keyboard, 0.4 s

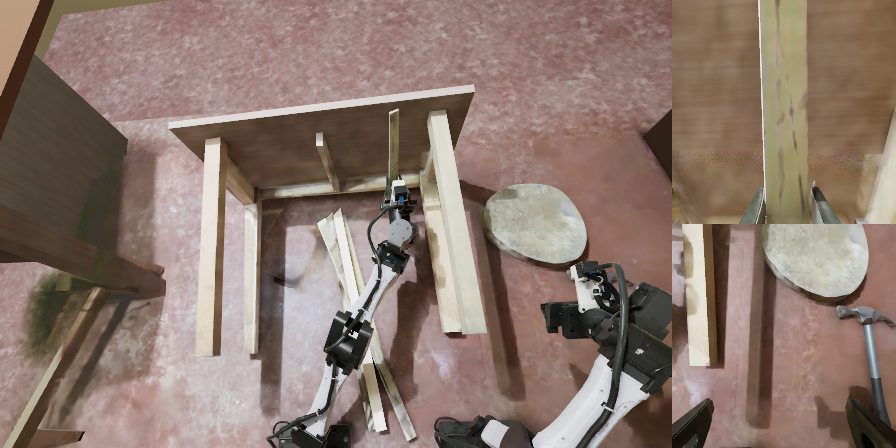R 384 838 143, 0 87 49, 100 -1 3, 92. L 40 903 520, -6 -16 99, 100 2 7, 28. Camera 1150, -13 91 40, 99 14 0

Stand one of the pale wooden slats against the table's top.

L> f6 w7 x27
